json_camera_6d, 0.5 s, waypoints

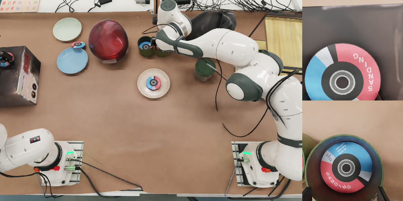R 74 -335 1121, 1 22 98, 99 -11 2, 89. L -810 -202 1002, 1 32 95, 100 -5 0, 88. Camera 1038, -2 -32 -95
{"right": {"position": [0.074, -0.335, 1.121], "rotation": [-0.112, -0.969, 0.220, 0.994, -0.111, 0.016], "gripper": 0.089}, "left": {"position": [-0.810, -0.202, 1.002], "rotation": [-0.050, -0.945, 0.322, 0.999, -0.051, 0.005], "gripper": 0.088}}

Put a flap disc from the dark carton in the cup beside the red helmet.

{"right": {"position": [0.074, -0.333, 1.117], "rotation": [-0.112, -0.969, 0.220, 0.994, -0.111, 0.017], "gripper": 0.089}, "left": {"position": [-0.809, -0.201, 0.999], "rotation": [-0.041, -0.946, 0.322, 0.999, -0.043, 0.002], "gripper": 0.071}}
